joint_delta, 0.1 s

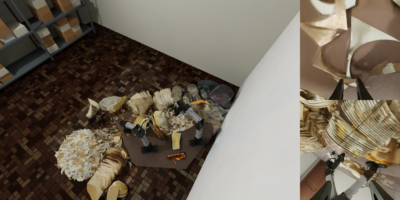R joints 30 104 109 -66 -34 88, 320 -15 291, 7 69 -72, -73 -45 -51, 61. L joints 43 111 76 -56 -1 58, 246 546 44, -4 -2 -100, -25 -97 2, 22. Camera -552 382 1973, 55 -8 -83, -15 -99 0

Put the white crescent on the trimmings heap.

R500500500500500500501 L496501470548486495501
